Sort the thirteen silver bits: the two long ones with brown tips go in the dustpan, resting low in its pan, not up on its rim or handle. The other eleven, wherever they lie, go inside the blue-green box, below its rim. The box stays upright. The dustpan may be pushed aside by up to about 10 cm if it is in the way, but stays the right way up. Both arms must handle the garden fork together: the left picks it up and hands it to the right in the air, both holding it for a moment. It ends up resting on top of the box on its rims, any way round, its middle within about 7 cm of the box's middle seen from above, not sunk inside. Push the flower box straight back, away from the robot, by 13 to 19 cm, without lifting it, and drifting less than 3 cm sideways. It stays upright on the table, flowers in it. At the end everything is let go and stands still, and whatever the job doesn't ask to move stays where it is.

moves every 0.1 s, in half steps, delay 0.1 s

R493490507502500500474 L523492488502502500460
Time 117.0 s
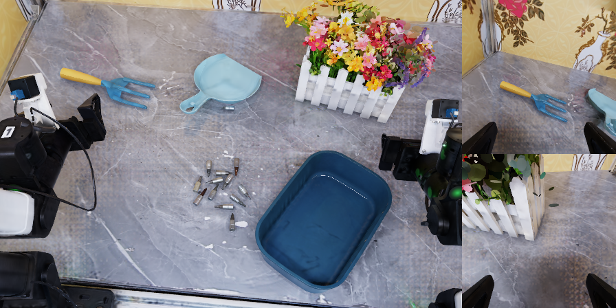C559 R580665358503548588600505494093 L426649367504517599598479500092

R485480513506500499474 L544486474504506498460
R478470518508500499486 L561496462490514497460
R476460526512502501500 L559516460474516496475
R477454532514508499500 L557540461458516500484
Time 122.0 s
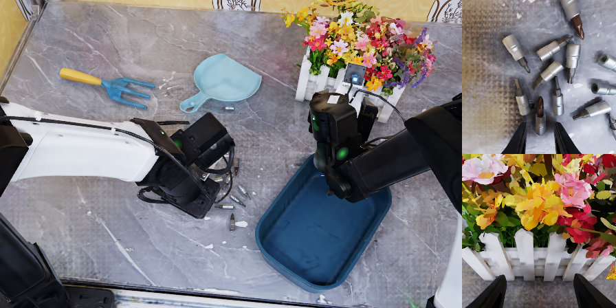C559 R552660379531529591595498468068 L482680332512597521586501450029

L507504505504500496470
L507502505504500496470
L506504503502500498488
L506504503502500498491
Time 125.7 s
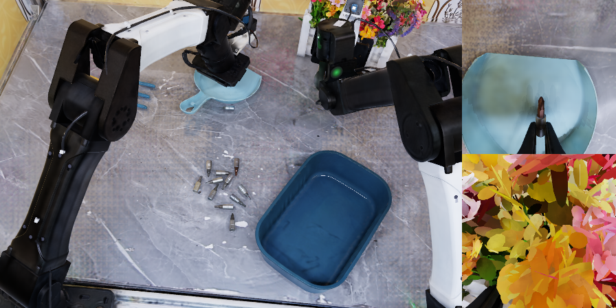C559 R558660423533526591594501465068 L497676403517594528583501445009

R492530517490494497500 L501504512
R491530515490494497500 L501508512
R494530517488494499500 L499510510500504496491
R493532513488494499500 L497510506
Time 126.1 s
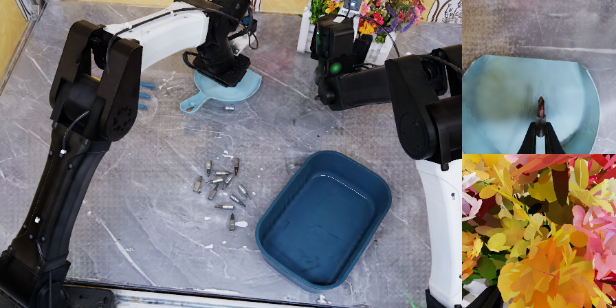C559 R558660426533526591594501465068 L497677403518594529583501444009

R493532507488494499500 L497508506
R492532503490494499500 L497502506
R492530501490494499500 L499498506
R492530501490494499500 L499496506
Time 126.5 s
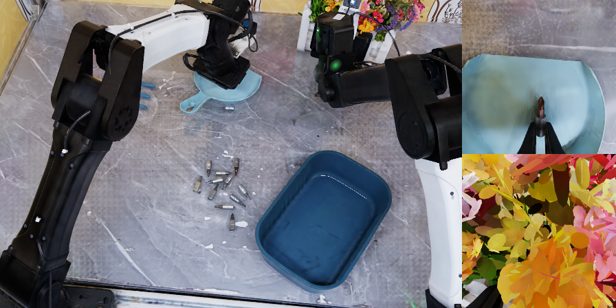C559 R558660427533526591594500465068 L497679403518594528583501444009

R492530501490494499500 L499498506
R492530501490494499500 L499498506
R494530499490494499500 L498498504
R494530497490494499500 L502496502
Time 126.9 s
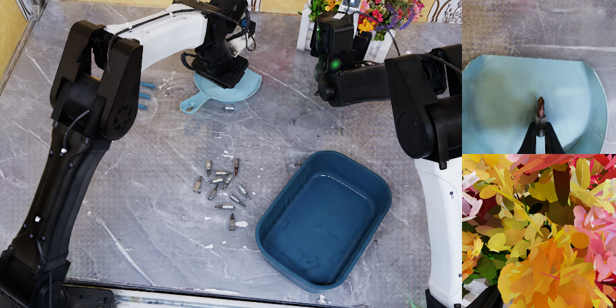C559 R558660427533526591594500466068 L496679404519594528582500443009

R493530495490496499500 L504494502
R495528494490496499500 L504494502
R495528494492496499500 L502496502
R495528494492498499500 L502496502
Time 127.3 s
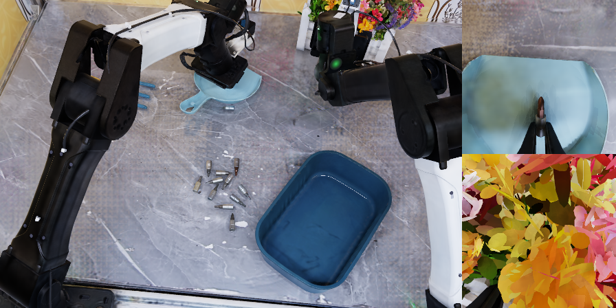C559 R558660428532526591594500467068 L496679404520594527582500443009

R495528494492498499500 L502496502
R495526494492498499500 L502496502
R497524494492498499500 L502496502
R497524494492498499500 L502496502
R497524494492498499500 L502496502
R495524494492498499500 L502496502
R495524494492498499500 L502496502
R497524494492498499500 L502496502
R497524494492498499500
R497524494492498499500
R495524494492498499500
R497524494492498499500
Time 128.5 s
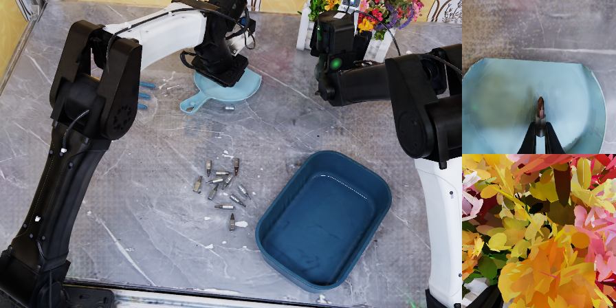C559 R558660428532526591594500467068 L497678404520594528582500443009

R497524494492498499500
R495514488494498499500
R490504481496498500500
R490496475
R491486469498498500500
R484466455502500502460
R479444444506502503460
